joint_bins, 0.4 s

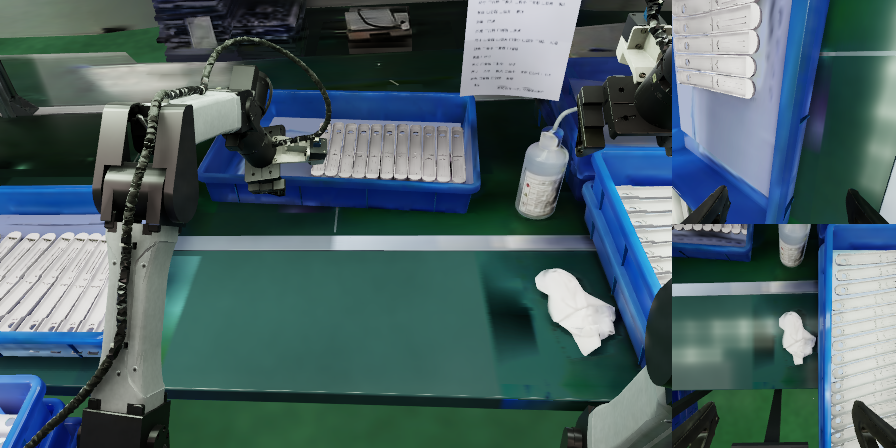R joints -12 77 99 -84 -6 -11, 275 -294 354, 48 0 -88, -1 -100 0, 93. L joints -6 134 111 -36 7 81, 572 167 108, 50 -18 -85, -86 -6 -50, 78. Camera -247 -25 701, 75 8 -66, 6 -100 -6

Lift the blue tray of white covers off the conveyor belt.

128 128 128 128 128 128 255 126 155 150 131 129 130 216
